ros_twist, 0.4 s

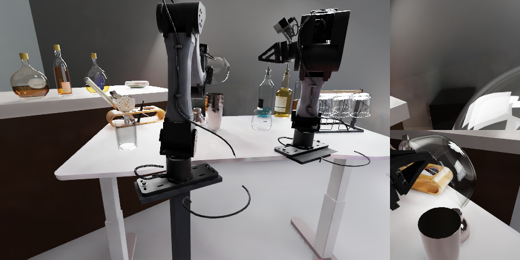R 193 -210 308, 85 49 -21, 50 -87 -1, 92. L 380 -37 268, 79 -54 28, -53 -84 -13, 7. Camera -427 393 276, 86 -42 -30, -44 -90 0

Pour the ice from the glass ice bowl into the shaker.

right_twist: {linear: {x: 0.000, y: 0.000, z: 0.000}, angular: {x: 0.00, y: 0.00, z: 0.00}}
right_gripper: {position: 0.092}
left_twist: {linear: {x: 0.001, y: -0.001, z: 0.000}, angular: {x: 0.01, y: -0.01, z: 0.00}}
left_gripper: {position: 0.000}
